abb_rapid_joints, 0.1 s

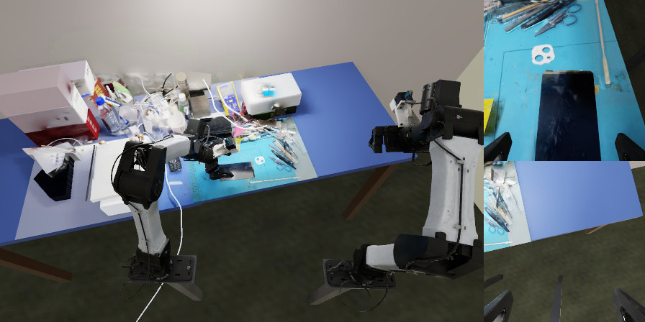R joints -12 77 98 -83 -7 -12, 280 -347 308, 47 2 -88, 3 -100 -1, 95. L joints -13 111 67 -26 42 62, 366 113 53, 10 -71 -70, -99 -14 -1, 95. Camera -173 27 910, 54 4 -84, 3 -100 -2
T_ROB_R: MoveAbsJ [-11.9,77.4,98.2,-83.4,-6.9,-12.0], vmax, fine, tool0;
T_ROB_R: g_MoveTo 94.6;
T_ROB_L: MoveAbsJ [-12.6,110.8,66.9,-26.2,42.0,61.7], vmax, fine, tool0;
T_ROB_L: g_MoveTo 94.6;

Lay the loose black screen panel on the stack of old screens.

T_ROB_L: MoveAbsJ [-12.8,112.2,63.7,-21.7,41.7,61.4], vmax, fine, tool0;
